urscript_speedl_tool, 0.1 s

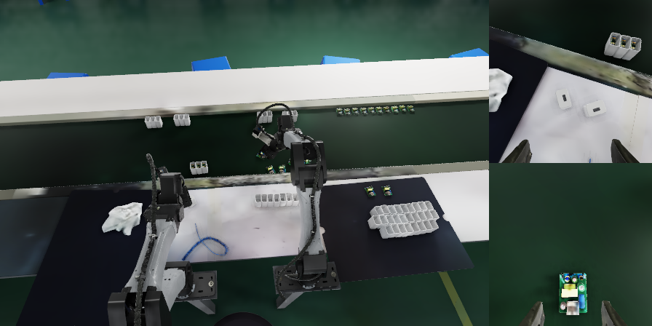R 80 951 717, -49 80 34, 55 -1 83, 48. L -253 806 409, -27 75 60, 92 1 40, 66. Camera 984, -1 83 56, 100 1 0

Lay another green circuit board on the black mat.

speedl(in_tool([-0.023, -0.002, 0.027, 0.04, -0.03, 0.02]), a=5) # right
rq_move(121) # right
speedl(in_tool([0.000, 0.000, 0.000, 0.00, 0.00, 0.00]), a=5) # left
rq_move(72) # left
